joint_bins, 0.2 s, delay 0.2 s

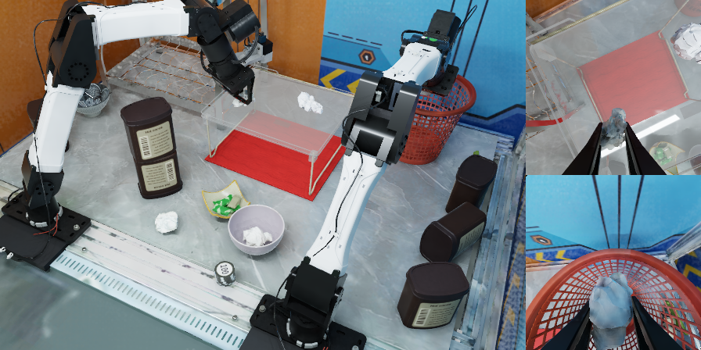R joints -4 133 126 -36 -2 1, 626 -346 175, 72 -3 -69, -7 -100 -3, 48. L joints -34 118 110 -59 -3 -7, 410 36 157, 36 -19 -92, -46 -89 0, 28. Camera -437 -434 807, 66 32 -68, 44 -90 0

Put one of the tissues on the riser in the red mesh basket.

128 128 128 129 128 128 9 128 127 127 129 128 128 0
